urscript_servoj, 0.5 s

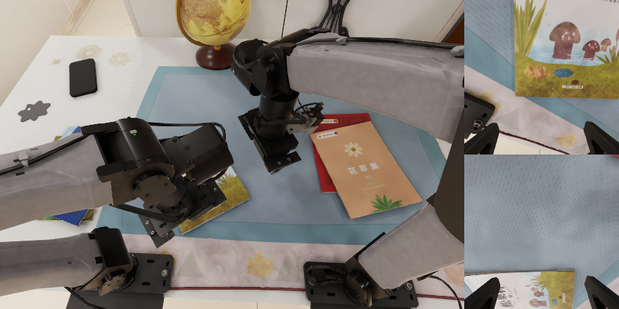R joints 35 95 70 -62 0 99, 242 -50 80, 3 4 -100, -89 -45 -4, 91. L joints -56 62 42 -64 1 -93, 97 93 71, 4 -7 -100, 61 -79 8, 91. Camera -45 -5 545, 51 5 -86, 5 -100 -2
servoj([0.6129, 1.6535, 1.2226, -1.0823, -0.0065, 1.7248]) # right
rq_move(2) # right
servoj([-0.9790, 1.0763, 0.7271, -1.1247, 0.0155, -1.6288]) # left
rq_move(2) # left

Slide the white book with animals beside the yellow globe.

servoj([0.1407, 1.4586, 1.1191, -1.2180, 0.0025, 1.4351]) # right
rq_move(0) # right
servoj([-1.1026, 1.3175, 0.7298, -0.9470, 0.0175, -1.6403]) # left
rq_move(0) # left
